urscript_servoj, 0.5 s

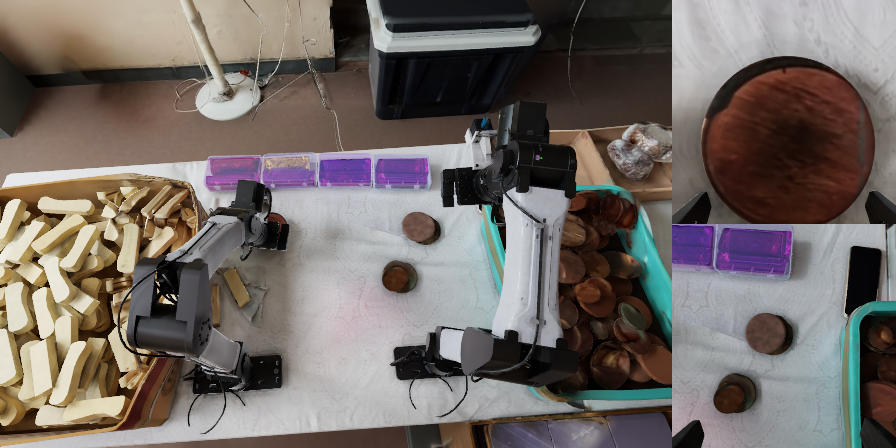R joints -13 77 97 -84 -5 -11, 275 -277 292, 44 -1 -90, -1 -100 0, 95. L joints -10 92 52 -32 0 -1, 327 170 39, 31 -6 -95, -17 -99 1, 95. Camera -86 -7 872, 47 -1 -88, -6 -100 -2
servoj([-0.2288, 1.3473, 1.6893, -1.4669, -0.0916, -0.1963]) # right
rq_move(0) # right
servoj([-0.1802, 1.6036, 0.9096, -0.5565, 0.0071, -0.0170]) # left
rq_move(0) # left

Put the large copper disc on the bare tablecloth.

servoj([-0.1820, 1.6547, 0.9384, -0.5238, 0.0063, -0.0229]) # left
